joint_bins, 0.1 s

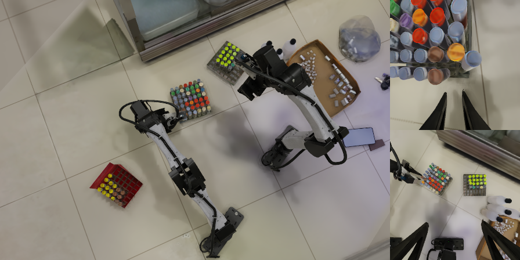R joints -13 77 98 -85 -6 -11, 267 -259 308, 46 1 -89, 0 -100 -1, 92. L joints -18 144 128 -70 31 109, 453 -21 46, -9 -50 -86, -80 56 -24, 24. Camera 179 174 1436, 11 -16 -98, -80 -60 0

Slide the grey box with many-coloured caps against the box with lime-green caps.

128 128 128 128 128 128 255 127 127 125 130 128 127 64
